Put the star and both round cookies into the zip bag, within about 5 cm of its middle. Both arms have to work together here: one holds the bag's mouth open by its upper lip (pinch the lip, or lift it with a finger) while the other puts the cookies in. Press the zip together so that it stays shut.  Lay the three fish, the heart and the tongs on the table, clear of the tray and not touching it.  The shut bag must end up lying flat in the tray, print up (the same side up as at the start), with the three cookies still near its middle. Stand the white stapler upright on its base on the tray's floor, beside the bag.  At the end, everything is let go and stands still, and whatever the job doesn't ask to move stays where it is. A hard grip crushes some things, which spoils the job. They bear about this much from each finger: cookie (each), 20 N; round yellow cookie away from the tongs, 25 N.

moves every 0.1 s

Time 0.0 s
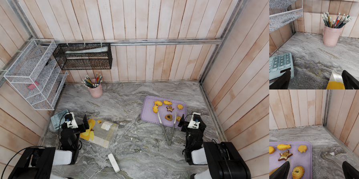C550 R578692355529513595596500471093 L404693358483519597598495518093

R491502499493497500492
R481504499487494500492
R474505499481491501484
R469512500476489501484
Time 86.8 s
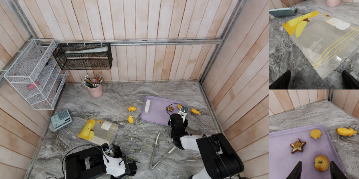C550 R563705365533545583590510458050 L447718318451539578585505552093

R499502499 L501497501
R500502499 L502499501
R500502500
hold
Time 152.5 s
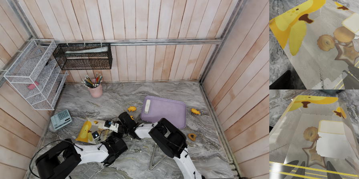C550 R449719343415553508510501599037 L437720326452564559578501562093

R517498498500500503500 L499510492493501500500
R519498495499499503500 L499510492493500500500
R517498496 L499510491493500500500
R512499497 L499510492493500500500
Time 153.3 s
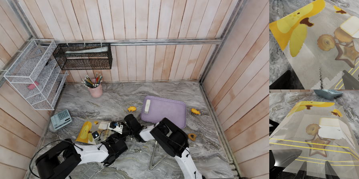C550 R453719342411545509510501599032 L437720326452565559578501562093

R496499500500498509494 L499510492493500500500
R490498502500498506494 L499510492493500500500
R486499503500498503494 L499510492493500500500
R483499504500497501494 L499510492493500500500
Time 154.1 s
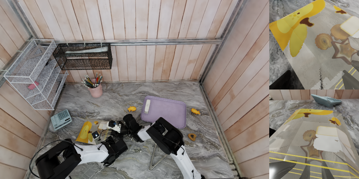C550 R448719344407536507508501600020 L437720326452565559578501562093

R489501498 L499510491493500500500
R490501499 L499510491493500500500
R491502500 L499510492493500500500
R490502500499498499500 L499510492493500500500
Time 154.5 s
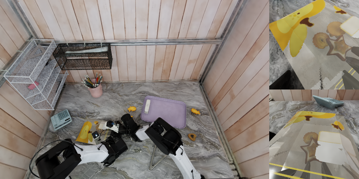C550 R445718343407536505506501600020 L437720326452565559578501562093

R491502501 L499510491493500500500
R494503501 L499510491493501500500
R495503500 L499510491493501500500
R496503500 L499510491493501500500
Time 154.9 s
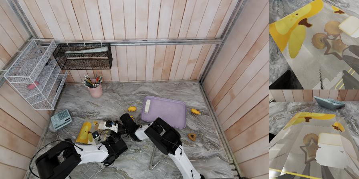C550 R444718343406535504504501600020 L437720326452564559578501562093

R496502500 L499510491493501500500
R497503500 L499510491493501500500
R497503500 L499510491493501500500
R497503500 L499510491493501500500
R499503500 L499510491493501500500
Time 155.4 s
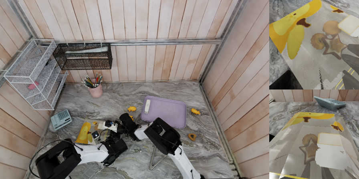C550 R443718343406535503504501600020 L437720326452564559578501562093

R500503500 L499510491493501500500
R501503500 L499510491493501500500
R501503500 L499510491493501500500
R501503500 L500510491493501500500
R501503500 L500510491493501500500
R501503500 L500510491493501500500
R501503500 L499510491493501500500
R501502500 L499510491493500500500
R501502500 L499510491493500500500
R510501500 L499510491493501500500
R519500500 L499510491493501500500
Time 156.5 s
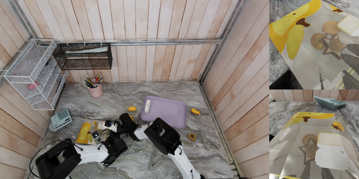C550 R443718343407535503504501600020 L437720326452564559578501562093

R531498501 L499510491493501500500
R540496499 L499510491493501500500
R547492500 L499510491493501500500
R547489500498499500500 L499510491493501500500
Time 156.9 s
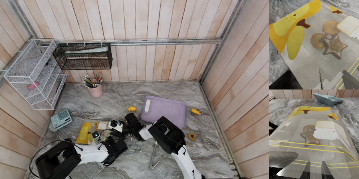C550 R453719344407537505506502600020 L437720326452565559578501562093

R545481495494502503538 L499510491493501500500
R544473492490504505538 L499510491493501500500
R533469491490504506520 L499510491493501500500
R526465494488507509500 L500508492498500504500
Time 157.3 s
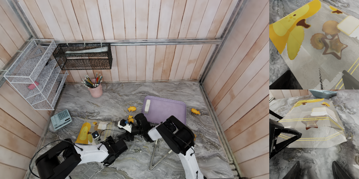C550 R466719342408539507513512598057 L437720326452565559578501562093

R521461494486508512500 L500506493502500508500
R517460493484510514500 L498504494506499511500
R511459495484512515500 L498502495508499513500
R506461497484513516500 L498500496509499512500
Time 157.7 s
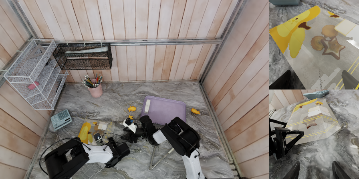C550 R472717340408537511522529593057 L437720326447555564578503562093

R504463497483514516500 L498498497510499512500
R503464498483514516500 L500497497511500512500
R502467497482514515500 L502495497512501512500
R501469495482514515500 L511493495509506509500
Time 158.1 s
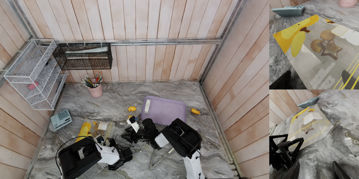C550 R474714340408532521535550580057 L438719326441540570578505562093

R501471493482514515500 L519492492506511507500
R501472493481514515500 L527491486501512503500
R501474493480514514500 L532490485500511501500
R501475493480513514500 L527478489498506495500
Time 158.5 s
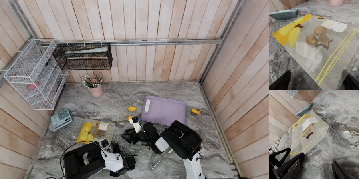C550 R475712338409529529541567562057 L445719321448540575584510553093

R502477492480513514500 L521466494496502490500
R502477492480514514500 L513451501496499486500
R502478492480514514500 L510441505496499485500
R502478492480514514500 L507446512495501487500
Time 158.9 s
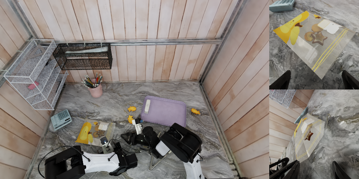C550 R475712336412530536544581540057 L449709318455556569585504553093

R502477493481514514500 L503455517494503490500
R502477494481514514500 L502468523493506493492
R502476494482515515500 L505475529494509493492
R502475495482515515500 L509481535495512492484
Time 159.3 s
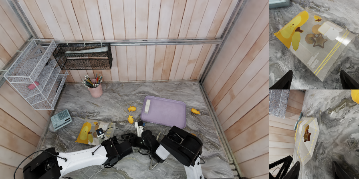C550 R476713333416533543543589514057 L447704322461571559586506550083

R502475496483515515500 L512482538497513491484
R501473499489511514500 L513482532501510493484
R499474502494508513500 L514482530503509493484
R498476503497506512500 L513480530504508493484
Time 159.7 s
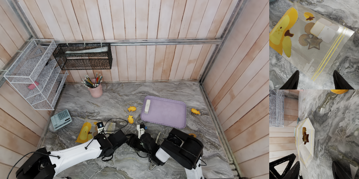C550 R476714332420536548539592495057 L447706326470580552591509539059

R497478502499504511500 L512478532506506493484
R496480501500503510500 L511476532508504493484
R495482500502501509500 L511475530509503493484
R495484500503500508500 L510476529509502493484
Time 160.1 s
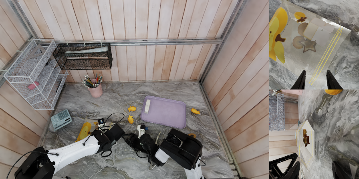C550 R476714332421535550536593491057 L447707330476585548594508533035

R495486500503499507500 L508476530509501494484
R495488500503499506500 L508476531509501494484
R495489499503498506500 L508476529510500495484
R496489499502498505500 L507477526511499496487
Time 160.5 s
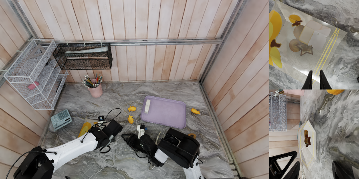C550 R475714333420533551533594492057 L448706332481587545596506529010

R497489499502498505500 L507478523512498497491
R497489498501498504500 L505478522513496498494
R497489498501498504500 L504478523513495498500
R498489498501498504500 L504478523513495498500
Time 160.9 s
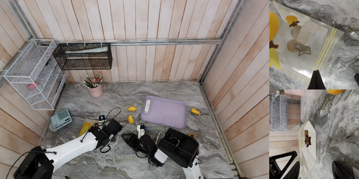C550 R475714333420532551533594492057 L449705333484587546596504527000

R498489498502498503500 L502480521512495499500
R498490498502498503500 L499485515510496500500
R498490499502499503500 L496491509507496501500
R498490499502499503500 L495495505504497501500
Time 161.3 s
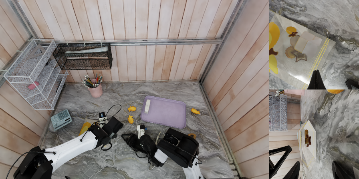C550 R475714333420532551533594492057 L450702338483583553595500530000

R499490500502499503500 L496497502502498501500
R499490500502499503500 L498498500
R499491501502500503500
R499491502502500502500
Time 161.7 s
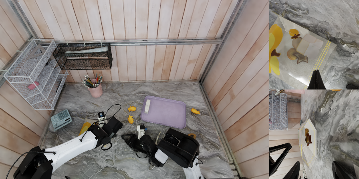C550 R475713332419532550532594492057 L449701338482582554595501532000

R499492503
R499494502
R500498502
hold
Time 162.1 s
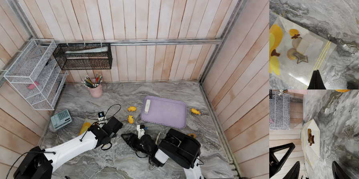C550 R475711332419530550531595493057 L449701338482582554595501532000

hold
hold
L502507500502501498500
L504515502504502496500
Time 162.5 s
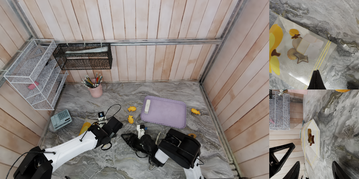C550 R475711332419530550531595493057 L449701338482582554595501532000

L505523502505503495500
L505527503506503495500
L507519504505503495500
L507514505504503496500
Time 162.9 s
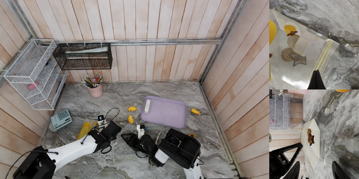C550 R475711332419530550531595493057 L450707338485580558595495531000

L506513503502503498500
L503516500499503500500
L501518497497503502500
L499520496496502503500
